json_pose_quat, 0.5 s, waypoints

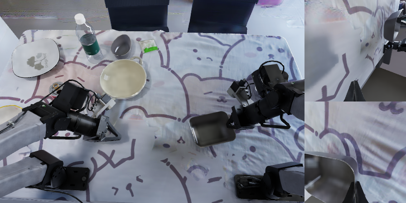R 182 -218 65, 3 40 -92, 24 -89 -38, 3. L 125 143 69, -6 -76 -64, -11 -63 77, 0. Camera -85 6 720, 46 4 -89, 5 -100 -2
{"right": {"position": [0.182, -0.218, 0.065], "rotation": [0.199, -0.972, -0.115, -0.041], "gripper": 0.003}, "left": {"position": [0.125, 0.143, 0.069], "rotation": [0.423, 0.904, -0.061, -0.005], "gripper": 0.000}}

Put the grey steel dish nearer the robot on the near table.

{"right": {"position": [0.180, -0.219, 0.041], "rotation": [0.200, -0.973, -0.114, -0.036], "gripper": 0.000}, "left": {"position": [0.123, 0.143, 0.070], "rotation": [0.424, 0.904, -0.062, -0.009]}}
